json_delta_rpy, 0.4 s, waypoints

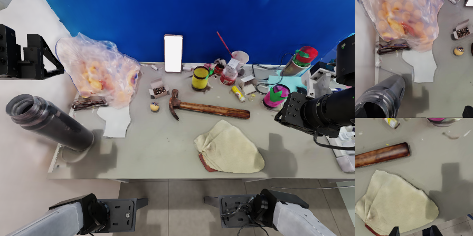R 211 -274 201, 31 -7 -95, -38 -92 -6, 32. L 268 271 327, 48 -2 -88, -2 -100 1, 95. Camera 53 9 542, 44 -3 -90, -3 -100 1

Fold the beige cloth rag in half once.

{"right": {"position": {"x": -52.7, "y": 1.9, "z": -88.1}, "rotation": {"roll": 4.2, "pitch": 8.6, "yaw": -27.9}, "grip": 0.33}}
